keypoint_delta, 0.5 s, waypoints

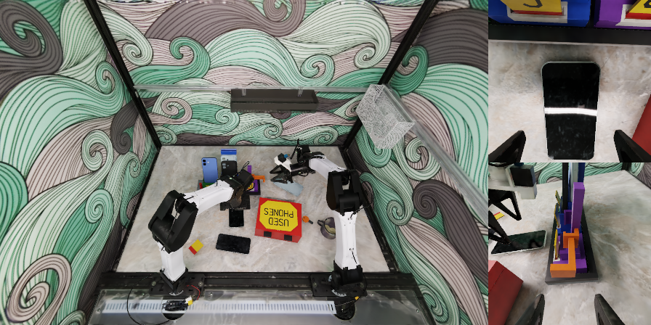R 147 797 571, -92 39 -5, 1 14 99, 47. L -33 834 425, 1 98 21, 100 -2 5, 86. Camera 894, 1 77 64, 100 -1 0

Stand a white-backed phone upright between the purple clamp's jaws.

R498501498501496501500499491 L501500500504500501495501500
